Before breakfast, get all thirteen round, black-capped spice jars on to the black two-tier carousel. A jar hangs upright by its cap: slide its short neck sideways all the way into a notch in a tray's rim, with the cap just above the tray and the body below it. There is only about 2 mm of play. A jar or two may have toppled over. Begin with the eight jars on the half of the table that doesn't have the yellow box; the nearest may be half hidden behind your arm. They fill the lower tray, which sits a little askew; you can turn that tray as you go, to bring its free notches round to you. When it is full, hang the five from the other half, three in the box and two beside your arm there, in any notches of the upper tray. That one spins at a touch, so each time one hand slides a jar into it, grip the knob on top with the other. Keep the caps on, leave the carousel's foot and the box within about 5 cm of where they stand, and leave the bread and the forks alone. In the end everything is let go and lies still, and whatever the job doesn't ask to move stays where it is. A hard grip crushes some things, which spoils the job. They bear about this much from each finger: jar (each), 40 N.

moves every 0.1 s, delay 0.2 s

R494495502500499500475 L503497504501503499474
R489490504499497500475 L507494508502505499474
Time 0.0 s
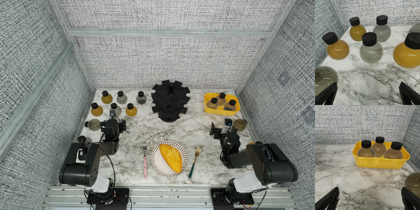C550 R592690375512519597599495489093 L429694383475540588597515521094

R479480509499494500486 L512491515503510498486
R472470513500492500500 L517488521505514497500
R476477511499493500500 L515487521505513497500
R475483509496492500500 L514486521506514497500
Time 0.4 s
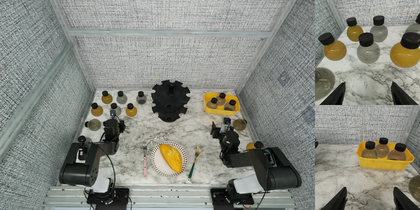C550 R587684377507518598600495494069 L432694385481540590598513515069

R473487509493491499500 L515483522508515497500
R466479512494488499500 L516482524509517497500
R474480509496491500500 L513483520508514498500
R474482508496489499500 L514482519509515498500
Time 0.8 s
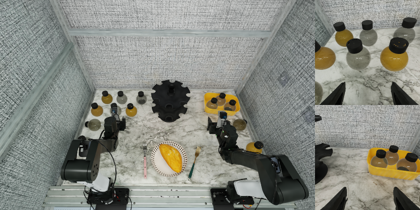C550 R578677382497521598600495504069 L435693390495538592600508502069

R472483507494488499500 L515482520509516497500
R465475510495485499500 L516482523510517497500
R471476508497487499500 L513483519509514498500
R470477507497486499500 L514481518509515498500
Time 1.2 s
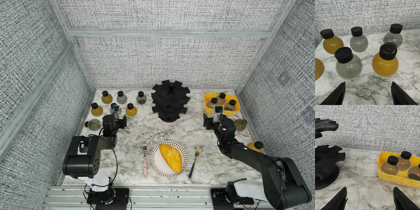C550 R571672384488525596599495513069 L438692394507535593599505491069

R468479506496485498500 L515480517509515498500
R461473509496483498500 L515479520510516497500
R469479508497486499500 L512483516508513498500
R468486508496486498500 L511485514508512498500
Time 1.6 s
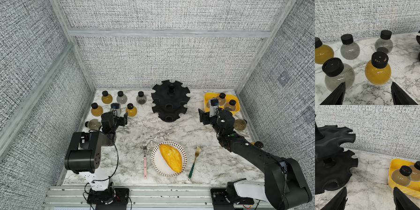C550 R561662388474527593596496528069 L442689399521529593597502477069

R466490509494485498500 L511485513507512498500
R459484512494483498500 L511485515508512498500
R468483509497486499500 L509486513507510499500
R468486509497487499500 L509490513507510499500
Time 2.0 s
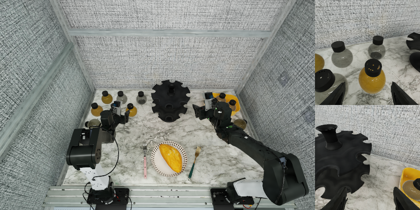C550 R552659392464531588592497539069 L445687401530526592595500469069

R465491510496486498500 L509494515507510499500
R457489514496485498500 L509497518507511499500
R466490510497488499500 L506497514507509499500
R468493509498489499500 L504493509506506500500
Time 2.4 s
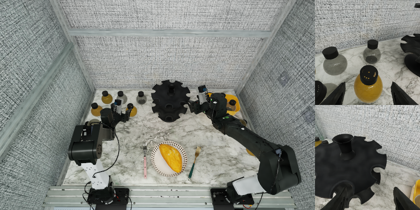C550 R541654397452534581586498551069 L448689405539523589592498461069

R471496510498490499500 L502489505506504501500
R470495512498490499500 L501488505506503501500
R472495510498490499500 L500488505506502501500
R480495505499492499500 L500489505505502501500
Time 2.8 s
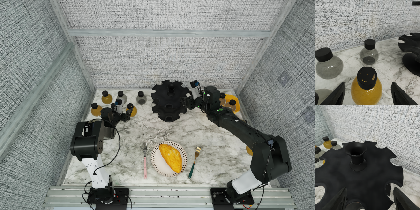C550 R533654401446536576582500558069 L449689406541523588591498458069

R483496505500494499500 L499492504504501501500
R485498505500495499500 L499496503
R485498506500495499500
R487497506500495500500 L500502500
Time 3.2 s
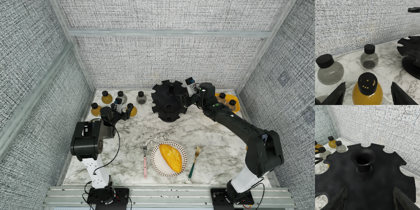C550 R528653403443537573579500562069 L449686407542518589590501457069

R488496506501495500500 L500502500
R488496505501496500500 L500502500
R487496505501496500500
R488496504501496500500
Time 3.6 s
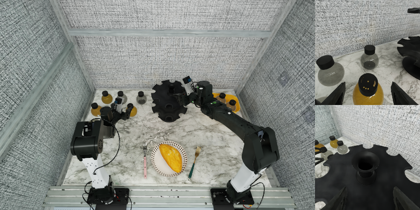C550 R526654405441538571577501564069 L449686407543518589590501457069

R491496503501497500500
R494496501501497500500
R495496500
R495495501
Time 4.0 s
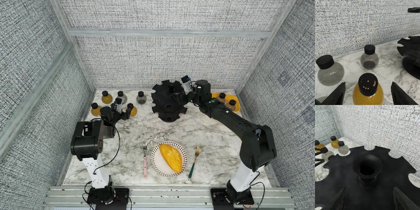C550 R524654406440538570576501565069 L449686407543519589590501457069

R495495501
R496496501
R497498500
R498500499
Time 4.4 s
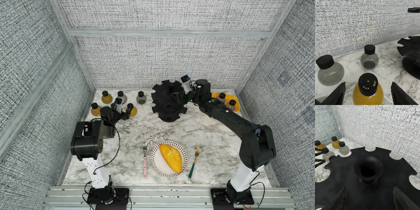C550 R524653406439537570575501566069 L449686407543519589590501457069

hold
hold
hold
hold
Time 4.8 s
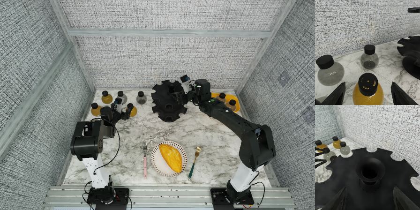C550 R523653406438538569575501566069 L449686407543519589590501457069

R495502506 L501506505
R490504511499500500500 L503512509
R486506515 L505515513
R488508514 L505511512
R492507511498501500500 L506504511
R497503507 L506497508504500500500
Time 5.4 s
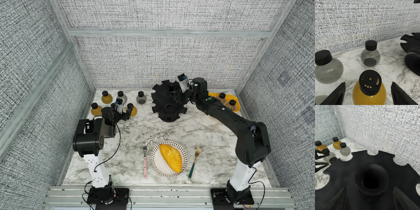C550 R518655410437538568573501568069 L449693410542522588590499457069

R498501507 L505496507504500500500
R497501507 L504498507503500499500
R496503508 L505500507
R496505508 L505502507
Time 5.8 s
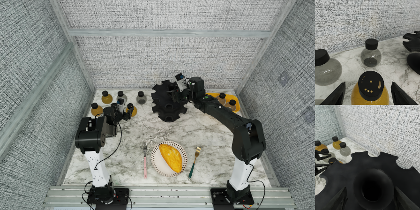C550 R517655412437538567573501568069 L450693412542521588590500457069

R497506508498503500500 L506502507
R498504507499503500500 L505499506
R500502505499503500500 L504497504
R502501503499503500500 L503495502
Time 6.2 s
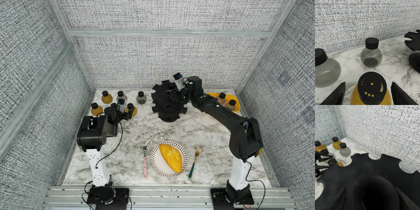C550 R514656414436539567573501569069 L450696413542521588590500457069

R503500503499503500500 L503495502
R503501503499503500500 L503496502
R503501502 L503496502
R503502502 L503496502
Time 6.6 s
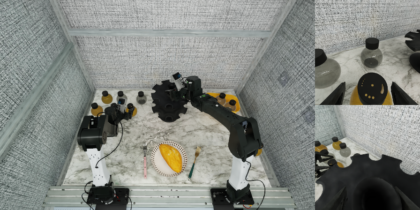C550 R514656414437539567573501568069 L450695414542520588590501457069

R502502501 L502498501
hold
hold
hold
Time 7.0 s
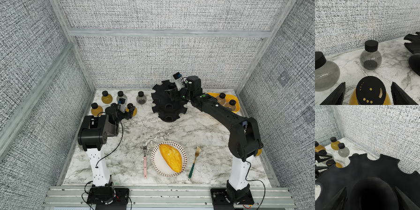C550 R515656414438539568574501567069 L451694414542518589590500457069

hold
R500501500500500500495 L500500500500500501495
R500501500500500500495 L500501500500500501495
R500501500500500500490 L500501500500500501490
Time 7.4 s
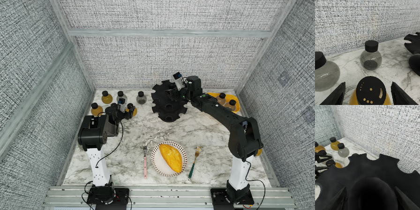C550 R515656414438539568574501567067 L451694414542518589590500457067

R500501500500500500490 L500500500500500500490
R500501500500500500490 L500500500500500500490
R500501500500500500490 L500500500500500500490
R500501500500500500490 L500500500500500500490
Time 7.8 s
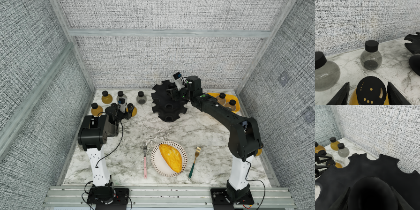C550 R515656414438539568575501567054 L451694414542518589590500457054

R500501500500500500490 L500500500500500500490
R500501500500500500490 L500500500500500500490
R500501500500500500490 L500500500500500500493
R500501500500500500490 L500501499500500500494
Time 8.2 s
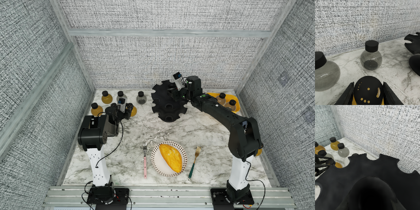C550 R515656415438539568575501566039 L451694414542518589590500457041

R500501499500499500490 L500501499500500500495
R500501499500500500495 L500500499500500500495
R500501500500500500495 L500500500500500500505
R500502500500500500495 L502493498
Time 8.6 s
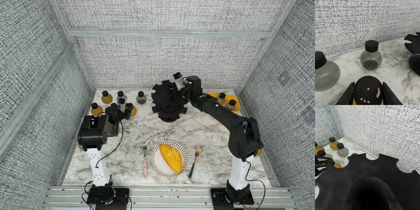C550 R515656415439539569575501566037 L451694414542518589590500457041

R500502500500500500505 L504486496500502500500
R500502500 L516485486499505500500
R500502500 L526483476499509499500
L528484474500509499500
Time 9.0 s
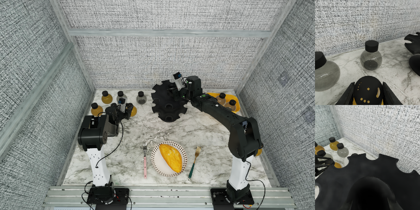C550 R515656415439539569575501566037 L453694413543519588590500456041

L531486471500511498500
R500502500 L532488469500513498500
R500502500 L535487465500515498500
L527485473501512498500
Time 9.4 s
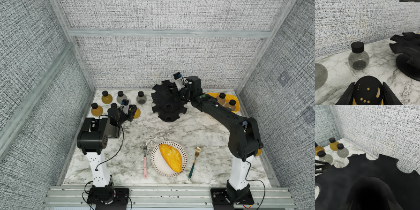C550 R515656415439539569575501566037 L462693405551520583585498448041

L528484473501512498500
L530485471501513498500
L536486465500515497500
L528487472500512497500
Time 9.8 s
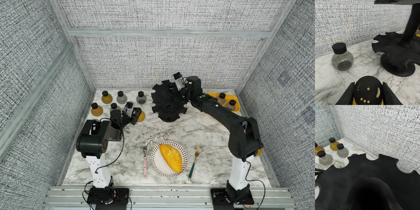C550 R515656415439539569575501566037 L471690398561519577579498439041

L527491474500511497500
L525495476500510498500
L527497476500510498500
L526494478501509497500
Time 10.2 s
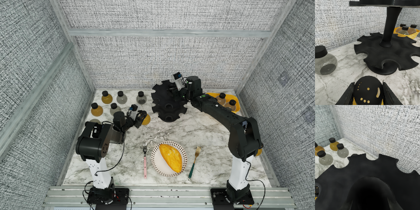C550 R515656415439539569575501566037 L479691391568520570572496431041

L518491484502507497500
L513490492502504498500
L510490498502503498500
L510491501
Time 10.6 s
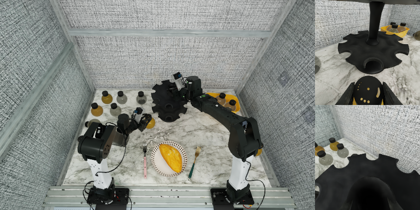C550 R515656415439539569575501566037 L485691388572520566568495427041

L509491505
L508492507
L507495507
L507497507
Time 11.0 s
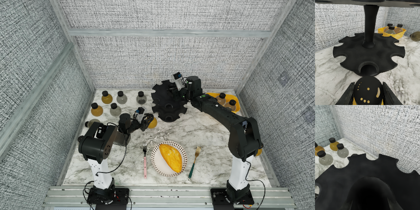C550 R515656415439539569575501566037 L488689389574518565566495425041

L505497506
L502497504
L500497502
L500498501
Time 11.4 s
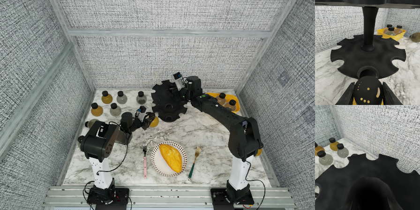C550 R515656415439539569575501566037 L490689390574517565566496425041

L500498501
L500497501
L500497501
L500498501
hold
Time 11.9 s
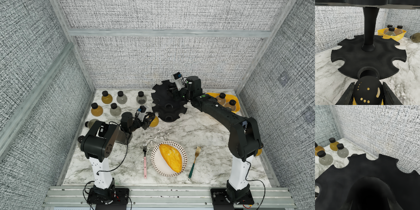C550 R515656415439539569575501566037 L490689390574517565566495425041

hold
hold
hold
hold
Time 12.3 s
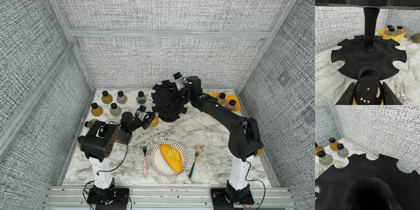C550 R515656415439539569575501566037 L490689390574518565566495425041

hold
L500498500
L504498503
L507499506500501499500
L510500508
L512503509
L512507508
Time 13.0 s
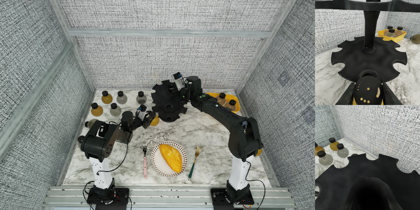C550 R515656415439539569575501566037 L491688393574517565567495426041

L512506508
L511504508
L510502508
L509501503501496500500
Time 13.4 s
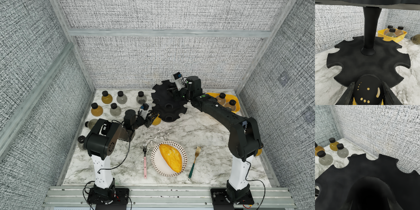C550 R515656415439539569575501566037 L495689395575518564566493425041

L509500499501493500500
L511499494500487500500
L511498489500482500500
L511497487500477499500
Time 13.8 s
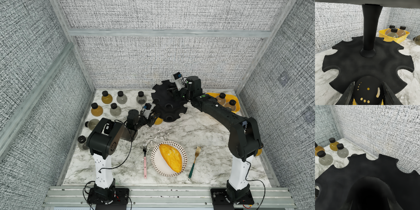C550 R515656415439539569575501566037 L498690395571519568570494428041

L510497487499474499500
L508497492499471499500
L504498495499470500500
L495498499499476500500
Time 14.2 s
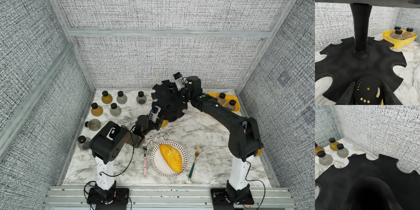C550 R515656415439539569575501566037 L508689389556519581583494444041

L494498502499477500500
L495499503498478500500
L498498503498479500500
L499499501499484500500
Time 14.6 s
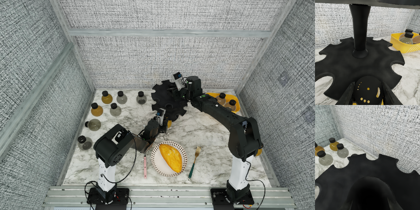C550 R515656415439539569575501566037 L510689388539520590592494461041

L499500502499486500500
L497500503500486500500
L500500503500486500500
L503500502501487499500
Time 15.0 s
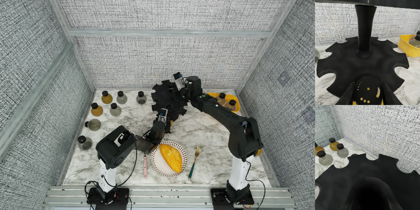C550 R515656415439539569575501566037 L511689388529522593596494471041

L503500502501487499500
L500500503501490499500
L496500503501492500500
L494500503501495500500
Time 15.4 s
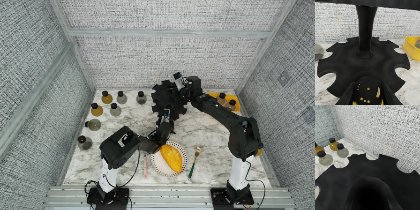C550 R515656415439539569575501566037 L514688387521522595598494480041

L495500503501496500500
L497500502501497499500
L497500502501497499500
L498500502
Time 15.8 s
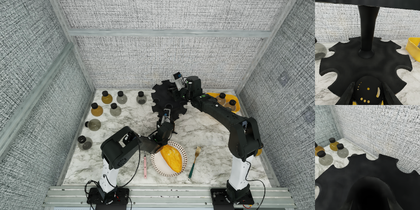C550 R515656415439539569575501566037 L513688387518522596598495483041

L499500502
hold
hold
hold
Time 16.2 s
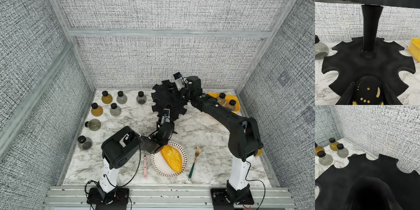C550 R515656415439539569575501566037 L512689388516522596599495485041

hold
L500499500500500500527
L500499500500500500527
L498498493500500500517
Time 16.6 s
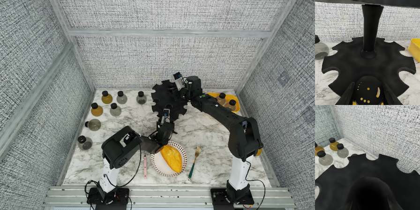C550 R515656415439539569575501566037 L512688388516521596599494485051

L496501485
L487497474
L478492465498501503500
L465485472
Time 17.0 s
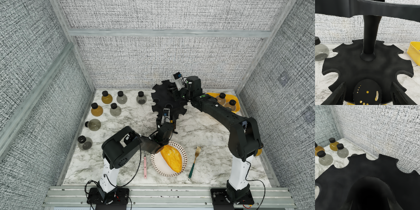C550 R515656415439539569575501566037 L512688386516521597599494485067

L458484482
L456492490499501503500
L454501498498502504500
L456504502498503505500
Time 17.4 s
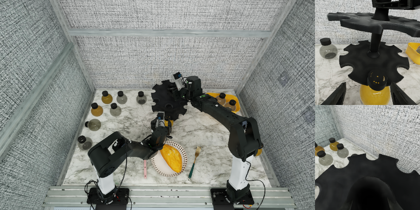C550 R515656415439539569575501566037 L499681380514518597599492487067

L458504504498505505500
L460504505499506505500
L462503506499507505500
L464504506500507504500
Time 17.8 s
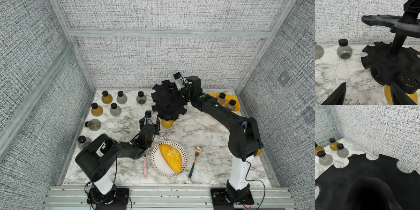C550 R515656415439539569575501566037 L483681384511519598599493490067

L465504506500508504500
L465504505500508504500
L466503505500508504500
L467501505500508504500
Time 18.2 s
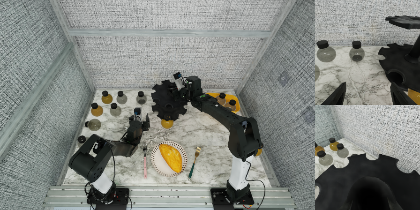C550 R515656415439539569575501566037 L470682388510519598599495491067

L468501504500509504500
L468503504499509504500
L468503504499509504500
L470504505499509504500
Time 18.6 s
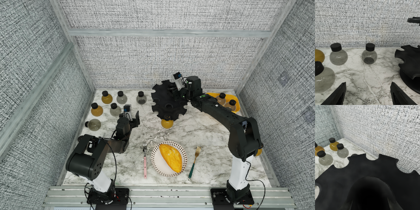C550 R515656415439539569575501566037 L455682393509518598600496491067

L471503506499509503500
L471503509499509503500
L470504510499508503500
L470505509499508503500
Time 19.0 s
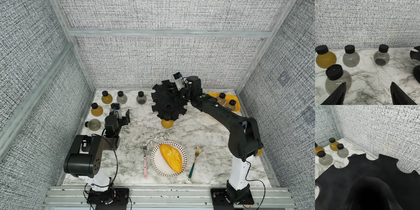C550 R515656415439539569575501566037 L439681397509518598600497491067

L474508509498508503500
L479508509498508503500
L485509509498508502500
L489509506498508502500
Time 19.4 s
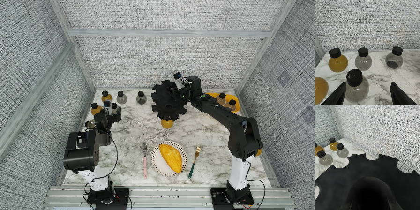C550 R515656415439539569575501566037 L428681401509517598600499491067

L495510502497507502500
L499510503497506501500
L502511504497506501500
L501513505497505501500
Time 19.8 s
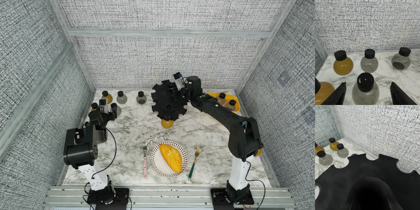C550 R515656415439539569575501566037 L424682404512516598599500488067

L500514504497505501500
L499512503498504501500
L499509504498504501500
L499508504499504501500
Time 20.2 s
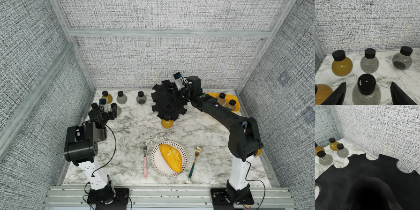C550 R515656415439539569575501566037 L423685406513518598599499487067

L500506502499504502500
L502506499499504501500
L503505497498504501500
L503505497498503501500
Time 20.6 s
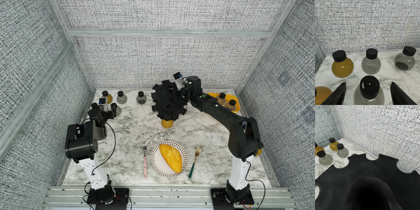C550 R515656415439539569575501566037 L422685408513517598599500487067

L503505497498503501500
L503505497498503501500
L503505497498503501500
L502505497
L501505497
